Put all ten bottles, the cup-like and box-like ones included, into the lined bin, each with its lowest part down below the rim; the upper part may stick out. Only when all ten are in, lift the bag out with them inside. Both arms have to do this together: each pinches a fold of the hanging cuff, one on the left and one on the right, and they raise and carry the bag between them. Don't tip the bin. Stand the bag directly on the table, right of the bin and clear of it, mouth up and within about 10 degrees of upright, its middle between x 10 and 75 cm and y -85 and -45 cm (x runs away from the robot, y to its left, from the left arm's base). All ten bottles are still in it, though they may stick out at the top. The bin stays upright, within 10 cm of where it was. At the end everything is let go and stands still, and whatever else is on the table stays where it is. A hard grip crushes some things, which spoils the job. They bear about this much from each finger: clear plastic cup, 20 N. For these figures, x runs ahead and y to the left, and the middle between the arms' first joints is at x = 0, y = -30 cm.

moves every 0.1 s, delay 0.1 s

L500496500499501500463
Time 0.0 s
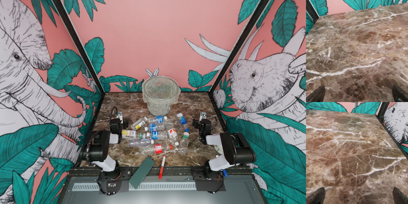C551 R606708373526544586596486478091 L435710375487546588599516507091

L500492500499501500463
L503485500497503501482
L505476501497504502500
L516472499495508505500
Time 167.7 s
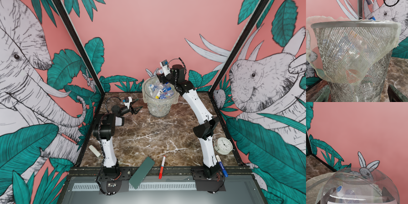C551 R517623421449523583582485555061 L480674391589485543544501410078

R500488503505501503500 L497506504
R500488503504501503500 L497506504
R501486503504501503500 L497506504
R501485502505501503500 L497506504
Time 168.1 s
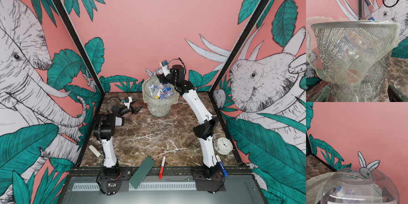C551 R517624421449523583582485555061 L480673391589485543544501410078

R501487502504501503500 L497506504
R501488502504501503500 L498506503
R501488501504501503500 L499505502
R501488501504501503500 L500504501
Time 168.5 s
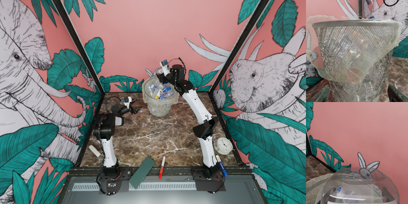C551 R517623421449522583582485554061 L479674392589485543544501410078

R501488501504501503500 L500504502
R502484501505501503500 L500504502
R502482500505501503500 L500503501
R502482500505501503500 L500503501
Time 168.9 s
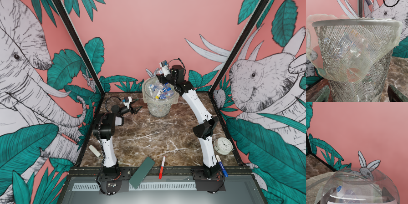C551 R517625422449523583582485555061 L479674392589486543544500410078

R502482500505501503500 L500502501
R502482500505501503500 L500502501
R502482500505501503500 L500502501
R502483500505501503500 L500502501
R501487501504501503500 L500502501
R501491501503501502500
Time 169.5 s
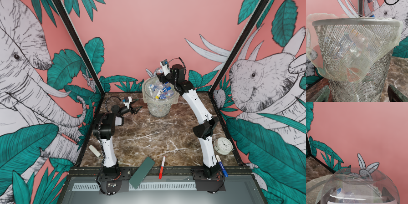C551 R517622421449521584583484554061 L479675392589486543544500410078

R501493501
R502494501
R502495501
R502495501
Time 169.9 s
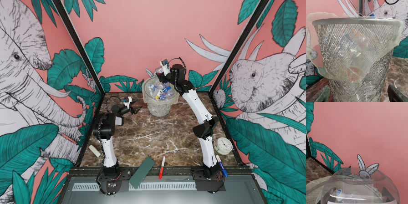C551 R517622422449520584583484554061 L479675392589486543544499410078

R502495501
R502496500
R502496500
R502496501
R499495501501502502500
R496494502502502504500
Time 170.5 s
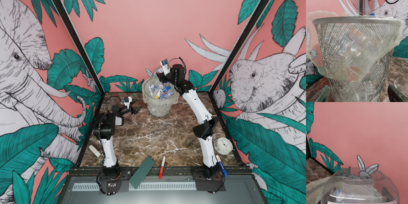C551 R517621422449519584583484554061 L479675392589486543544499410078

R494495502502503504500
R491498503501503505500
R491500504501504506500
R492500505501504506500
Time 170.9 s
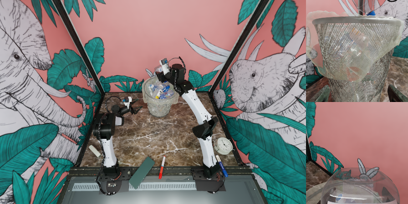C551 R515619421449516584583485553061 L479675392589486543544499410078

R493499505501504507500
R492501506501505507500
R492504506501504506500
R491505506500504506500
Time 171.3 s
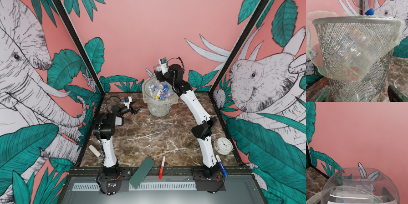C551 R513616421450511586585488551061 L479675392589486543544499410078

R491506506500504506500
R493504506500504506500
R493502505501505507500
R493500504501505508500
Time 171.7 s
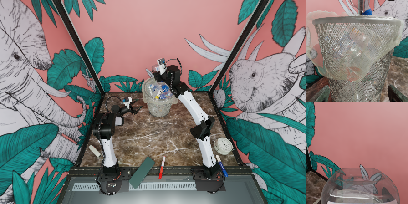C551 R510617422451508587587490549061 L479675392589486543544499410078

R493501504501504507500
R492503504500504507500
R492506505500504507500
R493507505500504507500
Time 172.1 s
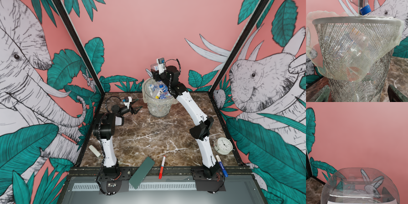C551 R508615421453503588588494547061 L479675392589486543544499410078

R492504503500504507500
R492503503500504508500
R494502503500504508500
R495504504500504507500
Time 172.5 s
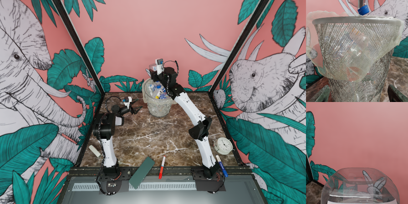C551 R505615421455500589589498545061 L479675392589486543544499410078

R496507505499505507500
R497509505498505506500
R495514506497505506500
R495516507497505506500
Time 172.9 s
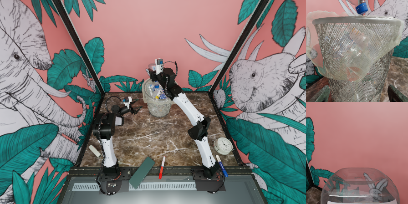C551 R504614421458497591591503542061 L479675392589486543544499410078

R496515506497505505500
R496515506497505505500
R496516506497505506500
R496516506497504505500
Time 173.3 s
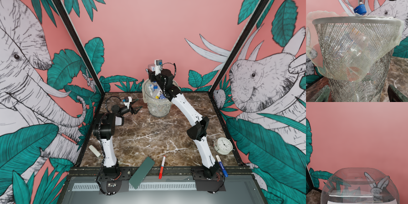C551 R503616422461497592592507539061 L479675392589486543544499410078

R495517506497505505500
R495518506497505505500
R495517505497504505500
R495515504497505506500
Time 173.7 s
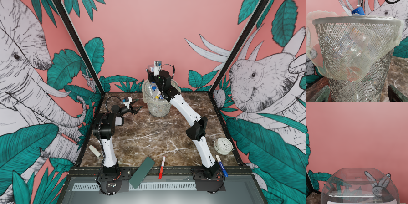C551 R502618423464497593593510536061 L479675392589486543544499410078

R496515504497505506500
R497515504497505505500
R498516505497504504500
R500516505497504503500
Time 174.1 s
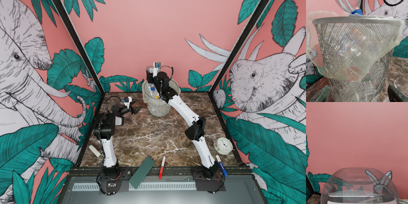C551 R501620423467497594593514533061 L479675392589486543544499410078

R500517505497504502500
R500520506496504502500
R500520505496504501500
R499519505496504501500
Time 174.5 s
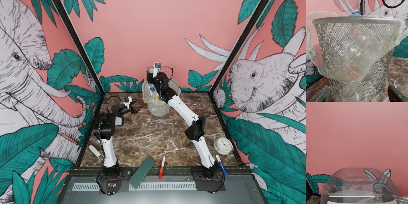C551 R502622423469497595594516531061 L479675392589486543544499410078

R499521505496504501500
R499521505496504501500
R499520504496503501500
R499521504496503501500
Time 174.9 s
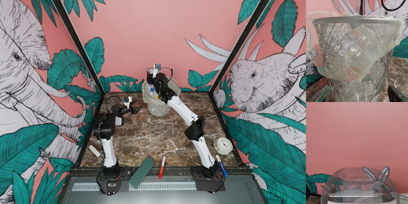C551 R502624424472499596594517528061 L479675392589486543544499410078

R499522505495503501500
R499519504496503501500
R500518504496504501500
R500519504496504501500
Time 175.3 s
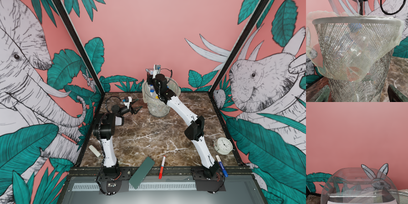C551 R502627425473500596595518526061 L479675392589486543544499410078

R499520504496504501500
R499521504495504501500
R499522504495504500500
R499522503495503500500
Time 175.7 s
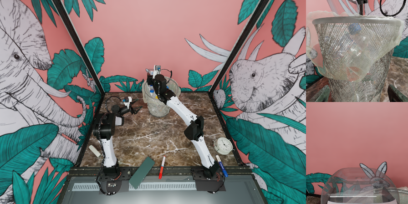C551 R503628425476501597595519524061 L479675392589486543544499410078

R500521503495504500500
R501521503495504500500
R500522503495504500500
R500525504494504500500
